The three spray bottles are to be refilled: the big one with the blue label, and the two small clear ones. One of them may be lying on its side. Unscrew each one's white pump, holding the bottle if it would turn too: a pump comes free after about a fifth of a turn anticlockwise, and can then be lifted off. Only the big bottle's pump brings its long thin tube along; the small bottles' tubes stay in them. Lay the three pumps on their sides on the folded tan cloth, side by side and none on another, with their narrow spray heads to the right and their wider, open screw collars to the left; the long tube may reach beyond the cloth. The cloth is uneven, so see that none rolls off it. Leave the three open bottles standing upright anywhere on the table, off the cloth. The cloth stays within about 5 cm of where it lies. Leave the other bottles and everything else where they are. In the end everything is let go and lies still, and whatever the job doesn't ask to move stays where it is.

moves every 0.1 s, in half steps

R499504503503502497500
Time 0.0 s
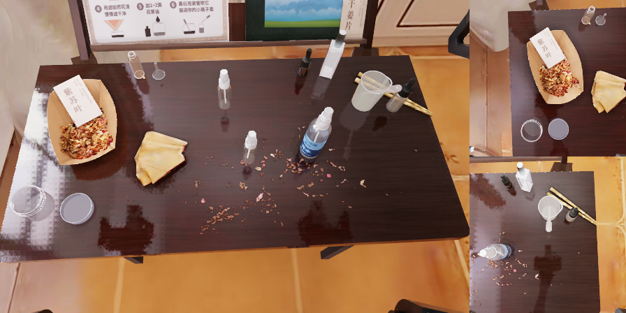C566 R564561311498587550600500503092 L427563307499589546600501502092

R498508507506504494500
R480526511516508484500
R464532512528512476500
R435548507544514473466
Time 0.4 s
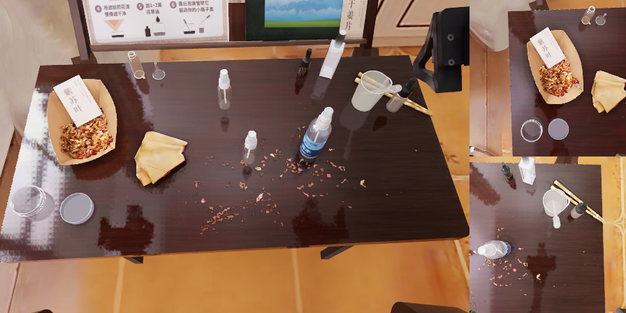C566 R558570310503587550600494505084 L427563307499589546600501502092

R425554508559520474466
R410566508570522483482
R403566513578524493500
R396562515584524513500
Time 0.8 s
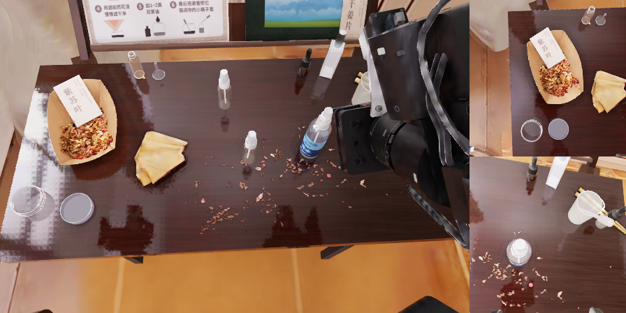C566 R538591305509574567597480509059 L427563307499589546600501502092

R389554515589524528500
R382544511591522548500
R375534509591518565500
R382532505580514571500
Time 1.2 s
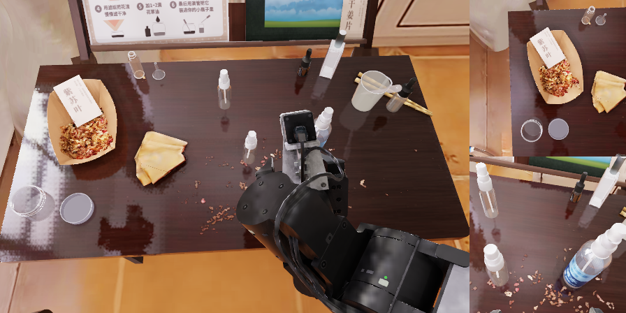C566 R519609301500550587599486508059 L427563307499589546600501502092

R389532501569510574500
R413534497550504557500
R432538493536500541500
R454528509526498527500
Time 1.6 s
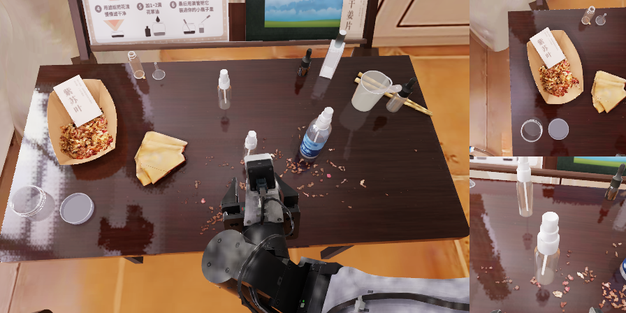C566 R507624299493536593599494510059 L427563307499589546600501502092

R472506530517498520500
R488482535514504517500
R501486529509506508500
R501492515505504503500
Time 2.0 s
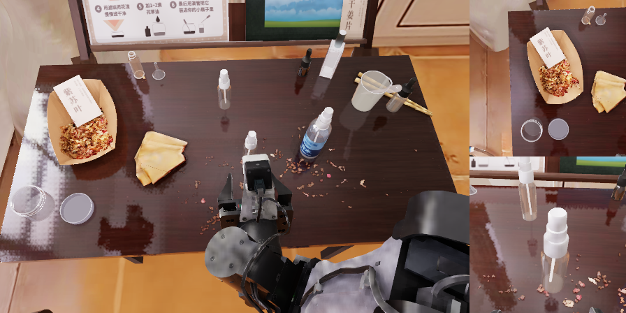C566 R506626303492532594600499509059 L427563307499589546600501502092

R499496509
R498494507
R498494507
R498494507
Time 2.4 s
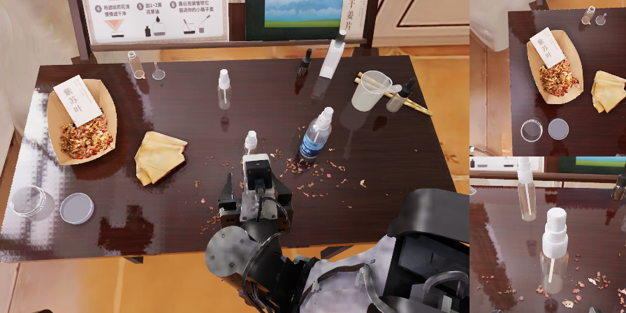C566 R506626303492532595600499508059 L427563307499589546600501502092

R498494507
R499494504
R497494505
R497496503
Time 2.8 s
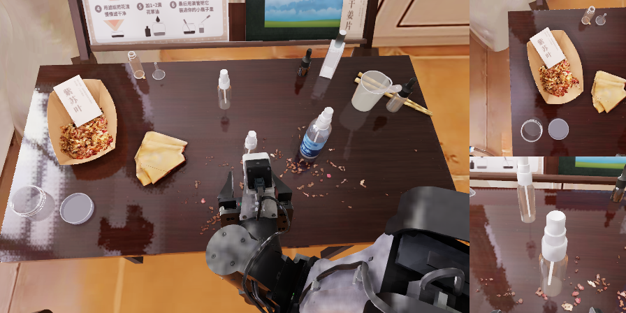C566 R506626304493531595600499508059 L427563307499589546600501502092

R499496503
hold
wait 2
R496498512503496503500
R489496525504494507500
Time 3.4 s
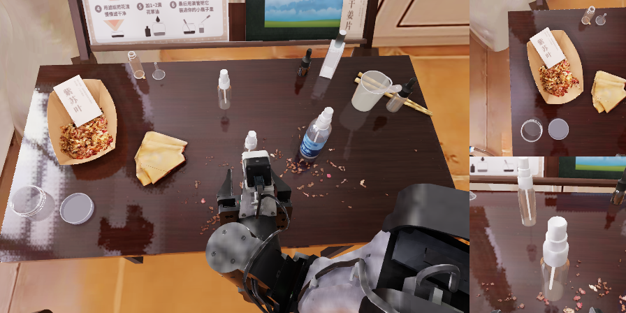C566 R506625305493530595600500508059 L427563307499589546600501502092

R489508544504492505500
R488516554504490505500
R486520559501492504500
R481520557501492504500
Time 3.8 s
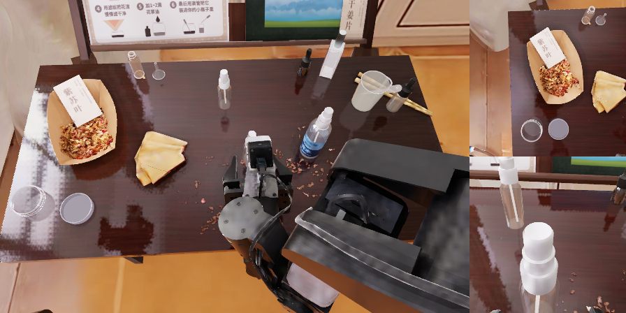C566 R508630314495531595600498506059 L427563307499589546600501502092

R481508538501494504500
R487506519
R492504502499496503494
R496504499498496501494
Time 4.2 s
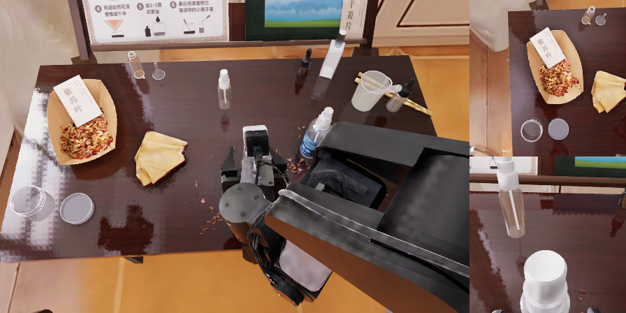C566 R507631317494530595600499507055 L427563307499589546600501502092

R495504497498496501490
R495504497498496501493
R495504497
R495504497
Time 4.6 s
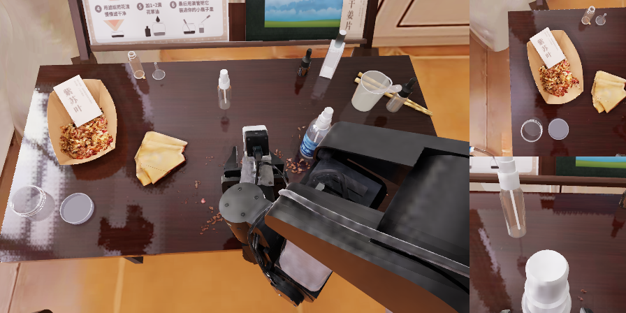C566 R506631317493530595600499507047 L427563307499589546600501502092

R497502497
R497502499
R499502498500500500494
R501502497500500500494
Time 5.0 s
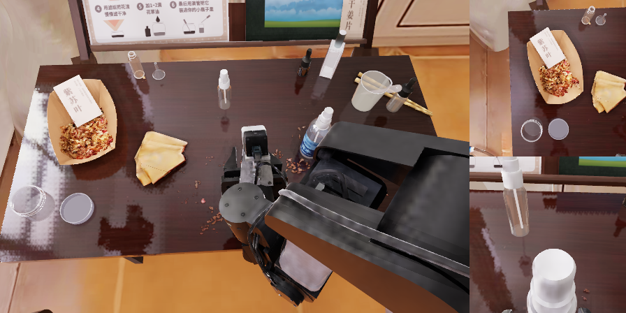C566 R506631317492531595600499508044 L427563307499589546600501502092

R502502499500500500491 L508502499499508498500
R502502499500500500494 L516504499499516496500
R502500499500500500477 L539512498497544490500
R502500499500500500480 L564518496494568483500
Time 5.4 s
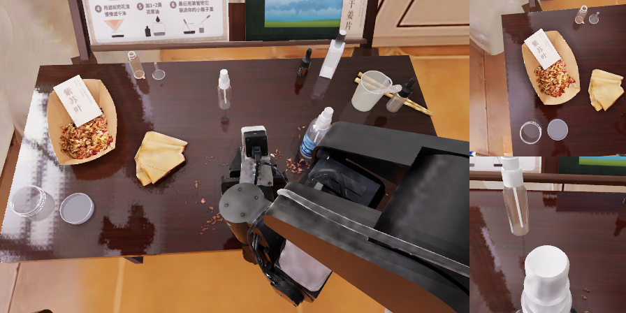C566 R506632317492531595600499508026 L429563307504589546600500492092

R503500497496498495489 L590526494498596473500
R504502492492496490491 L608532490500614466500
R500494481480480477491 L618532489509622457460
R497486472467464462491 L623534489517622450460
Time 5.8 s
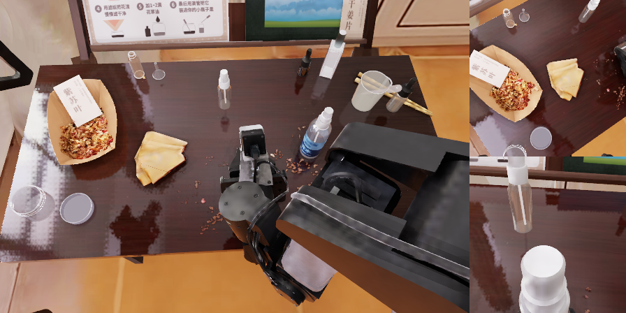C566 R505630317489534593599496513025 L442569308536586536583488446063

R485482454457434457490 L623532489528614443475
R474496441447410452490 L623526489536608438495
R467506425443388453490 L623520491547596432500
R459502414443374460490 L625514495554586426500
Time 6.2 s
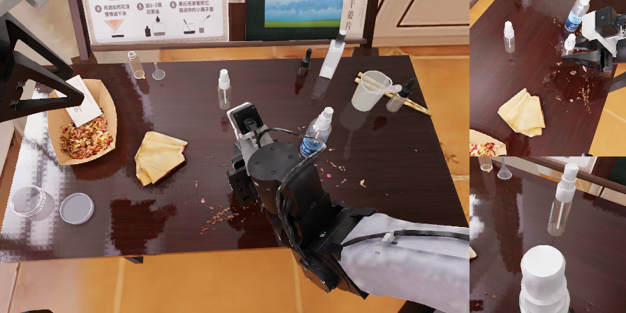C566 R503621314464551578587488548025 L457577308571568518542480411049

R451472419456368481490 L620512499559572422500
R447448421464368499490 L612506508564558420500
R447436423476372518490 L595506507556540427500
R450424424484376535490 L582502507546526434500
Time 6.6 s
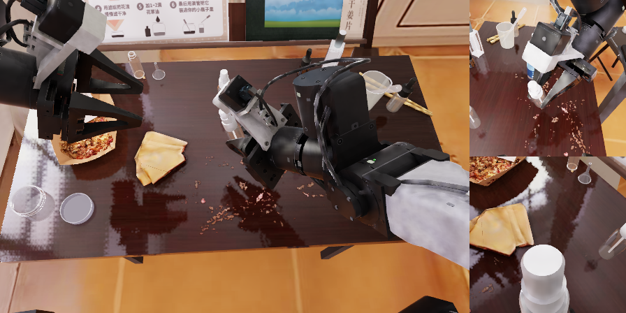C566 R498612312432560543550494587025 L473584307592540505509493401049

R454422431493386551490 L559498508530514450500
R461420437497394562490 L545496510515506463500
R466424446503414566490 L543492515506500475500
R472424459505430568490 L550492517498496482500
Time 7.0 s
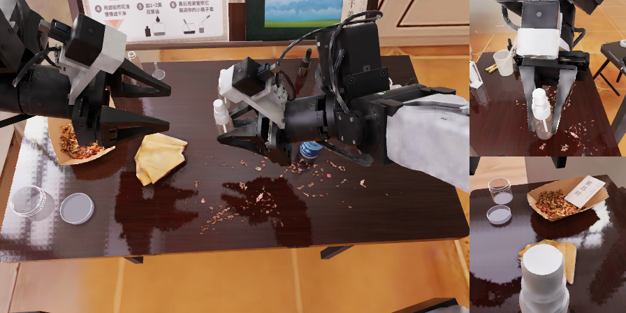C566 R493604310409540507509501600025 L480588309596528504504500400049

R480442464502454552490 L542486499496500487500
R486456477500470540490 L529472484498502488500
R491466486501482523490 L513470487498502488500
R497476490498490513490 L510478484496502489500
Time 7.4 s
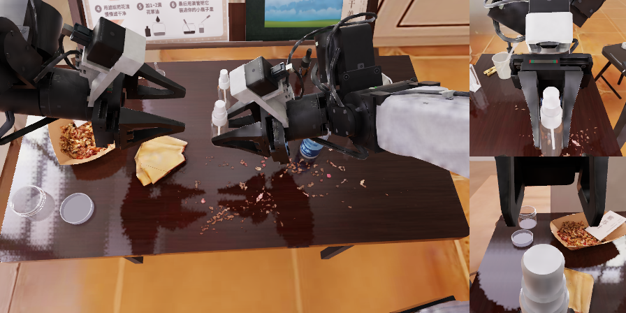C566 R491602308404526496496500600025 L483589309596527504504501400049

R499482490496494508490 L510478484496502489500
R499482492496494508490 L509478482496504489500
R499482492496494508490 L507476483496504489500
R499482492496494508490 L507476483496504489500
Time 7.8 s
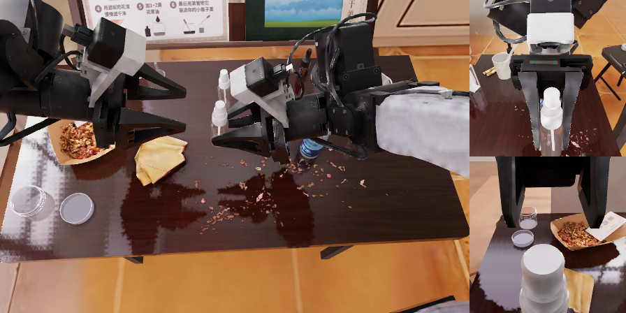C566 R491602308404526496495500600025 L484588309596526504504500400049

R499482492496494508490 L507478483497504490500
R499482492496494508490 L506482485498502492500
R499484492496496506490 L503490491
R500488494495496504490 L501498496
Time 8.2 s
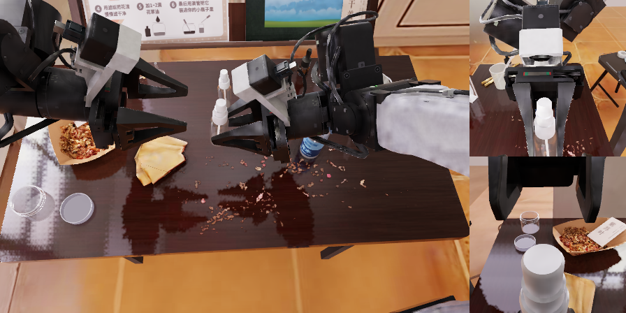C566 R491600308403523494494500600025 L484585307597522503503501400049

R500494494 L499504498
R501496496 L499508498
R501502496 L500508500
R501504497 L498506501
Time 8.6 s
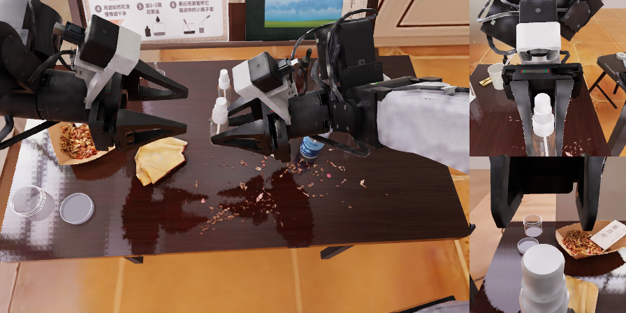C566 R491599307403522492492502600025 L484585307598522503503500400049

L499504503
L499502503
hold
hold
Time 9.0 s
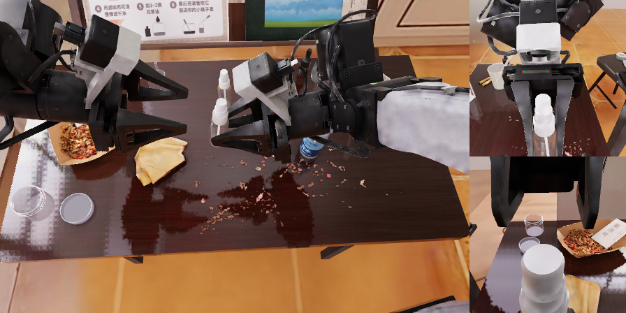C566 R491599307403522492492503600025 L484586307598522503503499400049

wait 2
L509500516501498502500
L519498527503496501500
L537502530506496500500
L549502526511494501500
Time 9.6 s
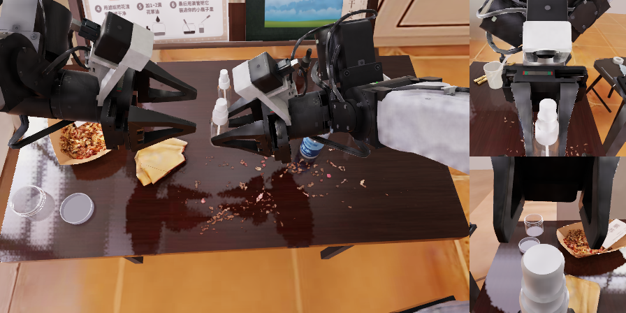C566 R491599307403522492492503600025 L488588307598521501503493400049

L553500521515494501500
L551496521519494500500
L533494519517496501500
L517496513515496501500
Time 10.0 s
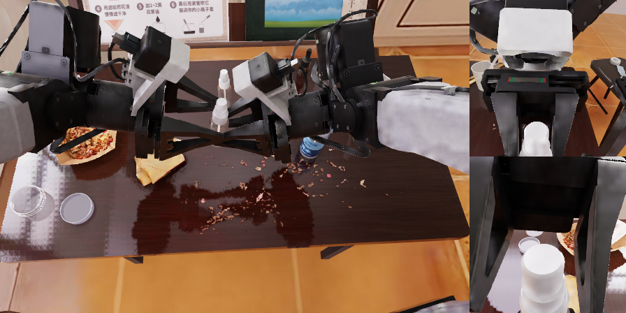C566 R491599307403522492492503600025 L495590306598522500501491400049

L504490513515496501495
L501492510515496501495
L501492510516498503488
L501492510518498503490
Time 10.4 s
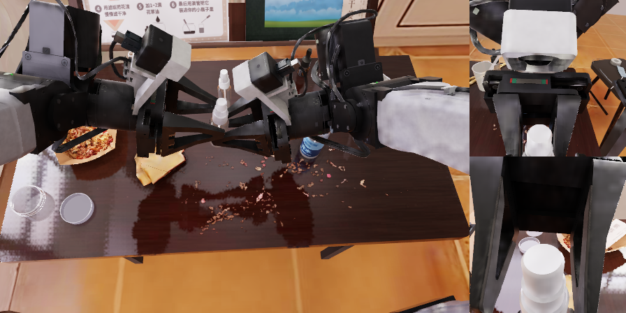C566 R491599307403522492492502600025 L496590306598522500502491400038

L501492510518498503495
L501492510518498503500
L501490510515498501500
L502490508515498499500
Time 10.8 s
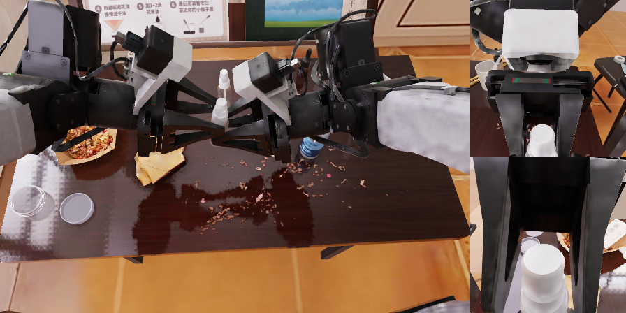C566 R491599307403522492492502600025 L496590307597523501503494400035

L502490506513500500495
L501496504506500500495
hold
hold
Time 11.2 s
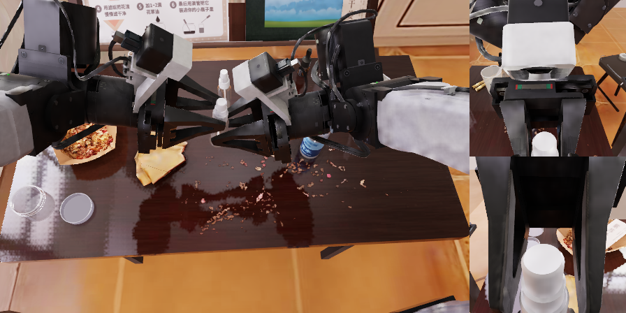C566 R491599307403522492492502600025 L496589307597523502503498400031

hold
hold
L500502500498500501479
R499500503 L501500502500500500479
R497490518503516501490 L501492515501486497489
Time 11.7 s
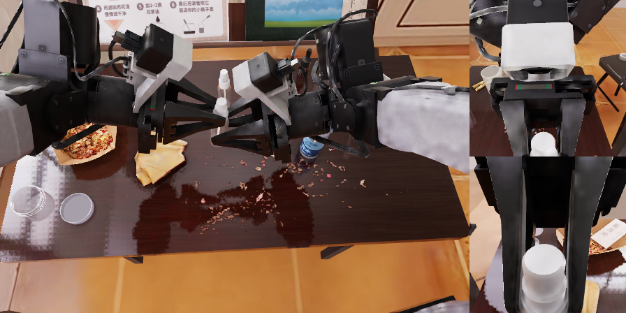C566 R491599307403522493493502600025 L496589308597523503503499400019

R496480533503530503490 L499482530505472496492
R501476535500558506490 L493480532504446494492
R506466538499580509490 L488472533504424492492
R514472537496596508490 L482478529504412492490
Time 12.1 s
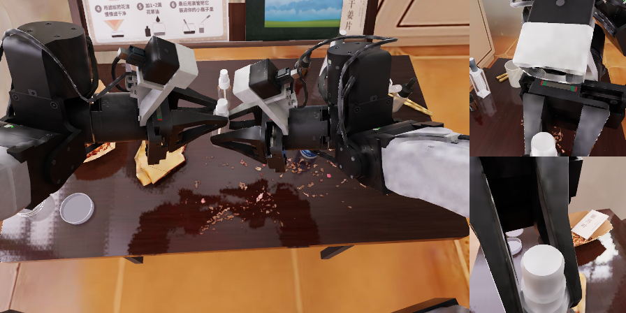C566 R492601308404524513515505599025 L496591308594524525525501403019

R521476544496602506490 L474480536504406494490
R526484542495602504490 L470486537504406494490
R531490538495600504490 L467490534505410496490
R522488522499574504490 L480490521504434494490
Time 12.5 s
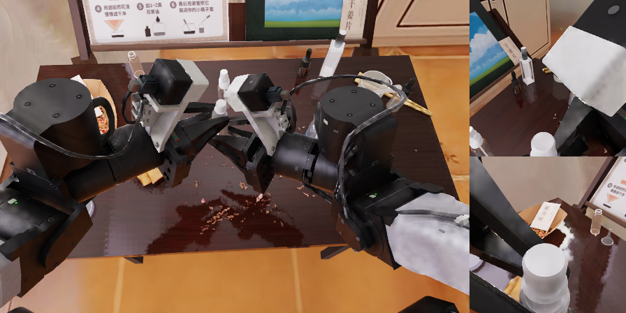C566 R492601309415528544548507588025 L495591309579525555556504417019

R512484511504548505490 L494490506504460494490
R507476508507526508490 L497492503501480496490
R503474503510514511490 L500488500501492496490
R503478501512508511490 L501478497
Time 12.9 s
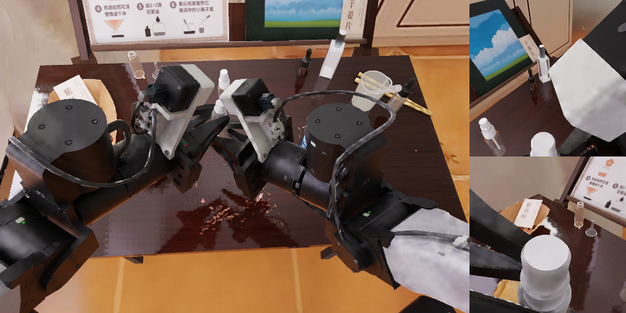C566 R492603309423530556560507580025 L495591309570525566567506426019

R503484501513508513490 L503470497496500495490
R503492501509508510490 L504462499500500494490
R503500501504508507490 L505454503502500493490
R505494503504508507490 L505462503504500492490
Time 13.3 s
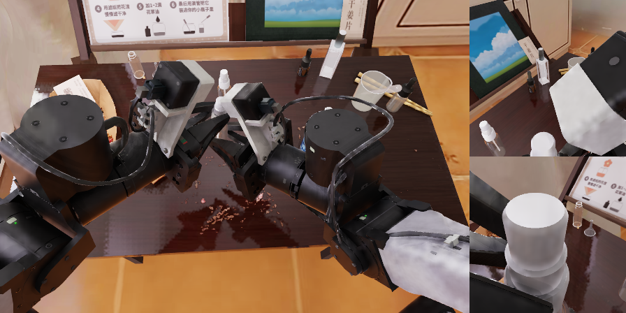C566 R492604309423529557561506579025 L495589309571525566567506426019

R502490499505506509490 L503468503502500493490
R501488497507504508490 L503472501502500493490
R501488497505504509490 L503472501502500493490
R503488495505504509490 L503470503502500493490
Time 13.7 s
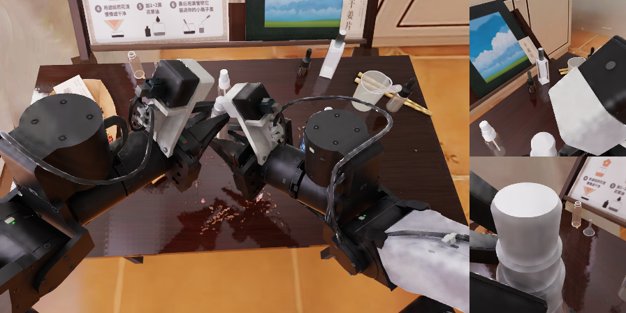C566 R492604309423529557561506579025 L495588308571525566567506426019

R501488497505504509490 L503470503502500493490
R501486497506504506490 L503474503502500493490
R498482501506502506490 L503484501
R498484501506502504490 L500494500
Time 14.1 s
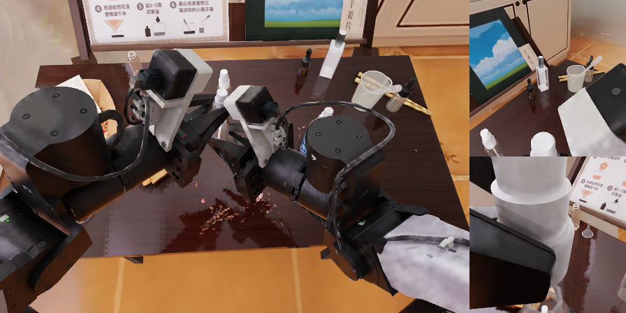C566 R492604309424527559562507578025 L496585309571523566567505426019

R500490500
R499494498
hold
hold
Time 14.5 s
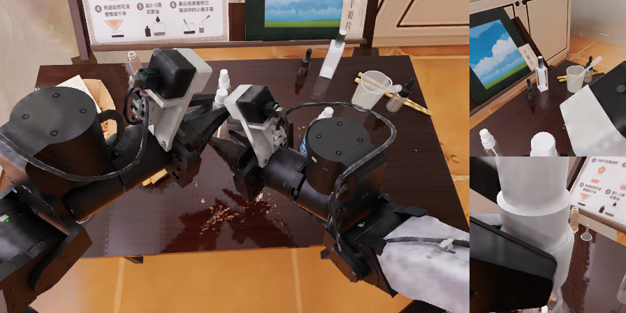C566 R492603309424525560563506577025 L496585309571523566567504426019

hold
hold
hold
hold
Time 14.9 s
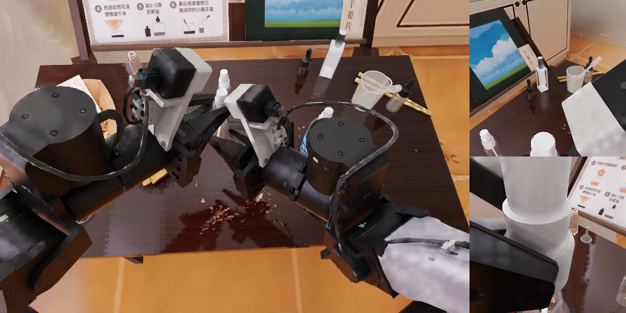C566 R492602309424525560563506577025 L496585309571523566567504426019

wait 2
L492518501497496509490
R500504500 L484534501492494520490
R507520502491518497490 L456568502480490549490
R516534503484536495490 L432596503470486575490
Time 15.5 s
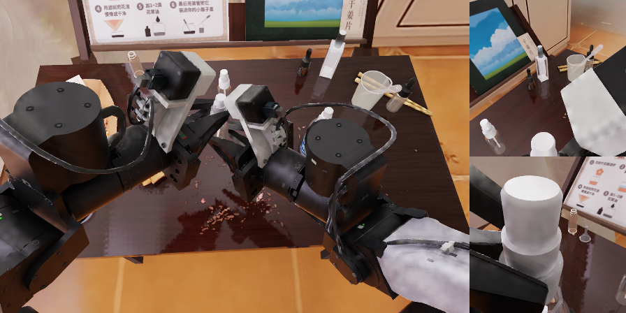C566 R492603309425525562565507576025 L494588308569532565567507426019

R515552487481560494490 L407610505462488597490
R517566475480582492490 L387622503454492612490
R508572460488586496490 L381634503444500619490
R508572461497590499490 L379636497438508619490
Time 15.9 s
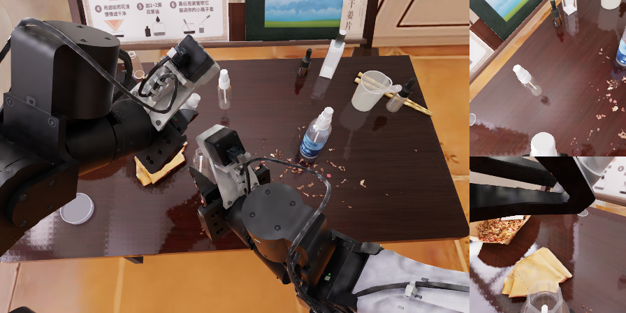C566 R486612298443534574581508559025 L483596314543568560563525426019

R505578465511582503490 L379628491430520615490
R491564467523570512490 L377618485427528610490
R482544485523546513490 L384606485423534599490
R477532495514524512490 L389598482422538589490
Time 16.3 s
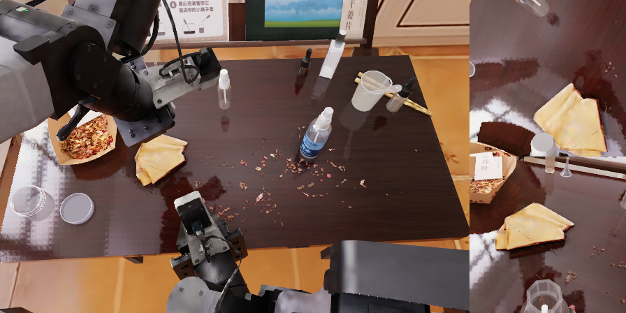C566 R482629288462533586591498541025 L470609320509594533543526413019

R492518507508514510490 L413586486435530565490
R497520509504508505490 L434574490450522548490
R501516508503506501490 L456562481466514530490
R502514508501506497490 L470556478476506518490
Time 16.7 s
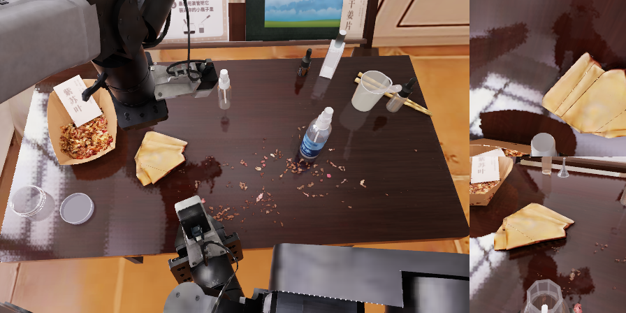C566 R482631289463531588592500539025 L464617324494598518531519407019

R502510508501506497490 L474546471480504515490
R504510507501506497490 L475538468481502513490
R504510507501506497490 L474538466481502513490
R504510507501506497490 L475538468481502513490
R504510507501506496490 L475538468481502513490
R504512507501506496490 L475538468481502513490
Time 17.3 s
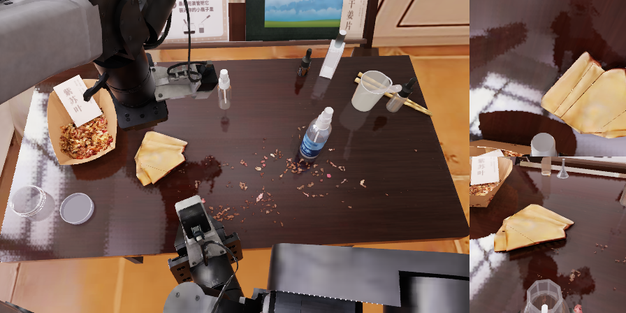C566 R482631289464530588593501538025 L464618324494598517530518406019

R504510507501504496490 L475538468481502513490
R504510505 L475536468481502513490
R504506505 L481526473484502509490
R503504503 L487512481490502508490
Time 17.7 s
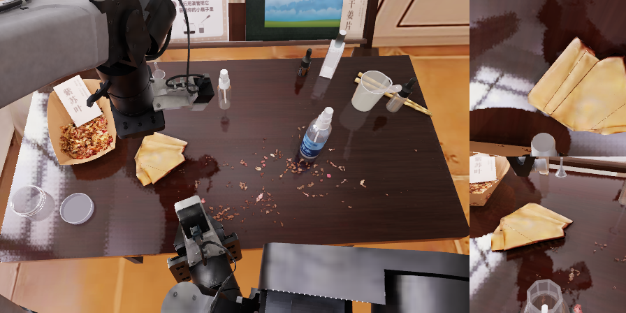C566 R482631289465530589593500537025 L461622321489599511529513405019

R503504501 L494502489
R502504499 L498500492
R502504499 L501500496
R502504499
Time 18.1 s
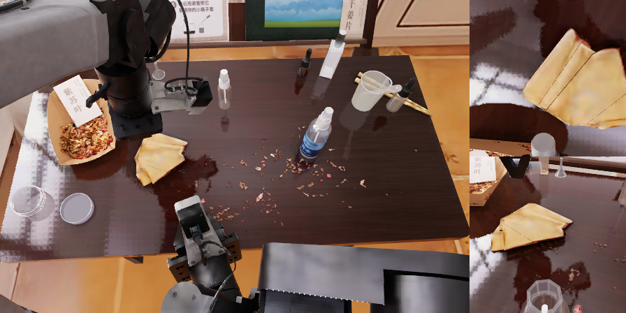C566 R482631289465530589593500537025 L460622320488599509528512405019

R502504499
R502504499
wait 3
L497508499498500501490
L495516497494500502490
L494534494489500504490
L492548490483500506490
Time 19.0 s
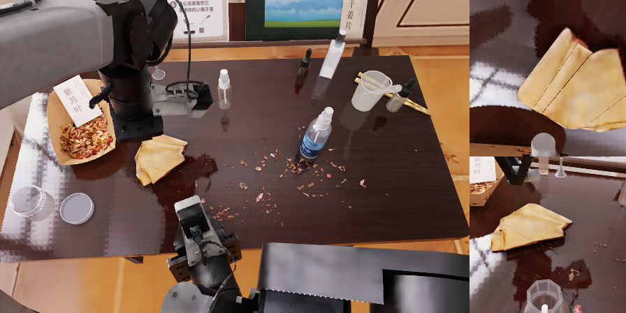C566 R482631289465530589593500537025 L460625319487599505528509404019

L494556487481500506490
L493554485481500506490
R502504499499500498540 L494542489485500505490
R502502499499500498540 L495532491489500504490
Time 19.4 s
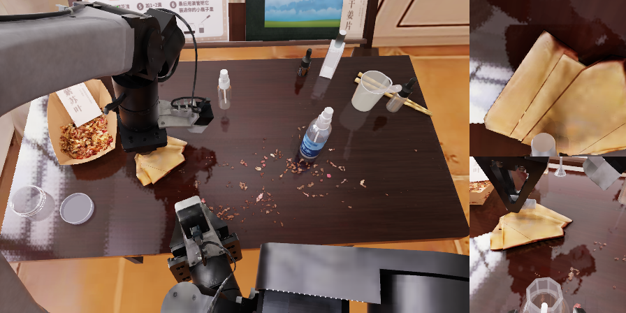C566 R482632289465531589593499537050 L459634317483598495528500404019

R502500499499500498526 L496516495494500502490
R500494500 L497506499
R523476486501504489500
R543458471499506477500
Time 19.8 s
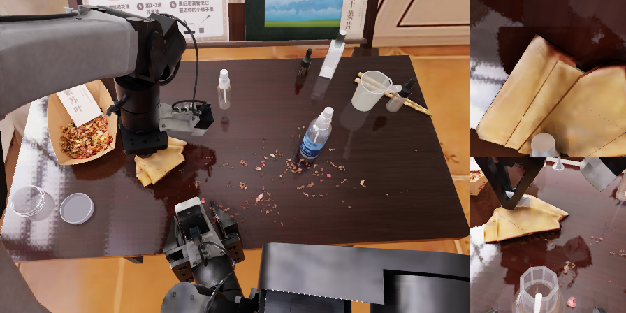C566 R484632289467533588593495536064 L459635316483598494528499404019

R550416460498506480494 L498500501500500500514
R550394452497502484494 L498500501500500500513
R526416502490490495500 L500482506506500498510
R495440550483480506500 L502464512513500496500
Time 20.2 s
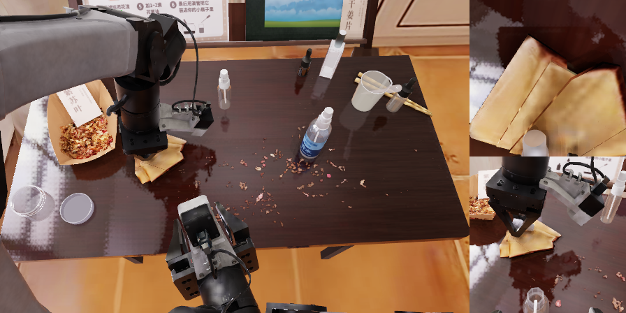C566 R487615285465534587593498538058 L459635316483598494528499404030

R497472613488476508500 L504438518520500491500
R500480643495470510500 L506414523530500488500
R504470654512466517500 L531394517525498467500
R503466657525464517500 L554388505517496448500
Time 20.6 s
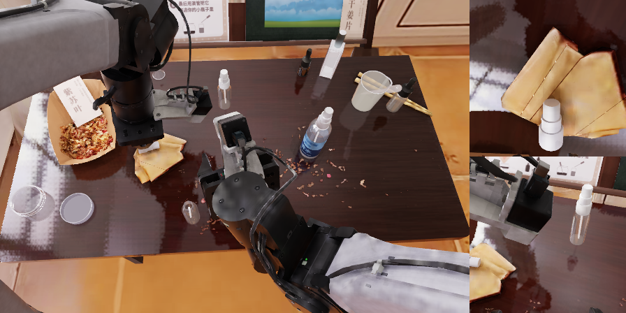C566 R497617312468541585594501535058 L460626319489599503529506404030

R502476636530468513500 L590358506512498414500
R502472623535476510500 L619322516514500388500
R481458590534482514500 L631288527522504375518
R469454567533488519500 L633274528528510373518
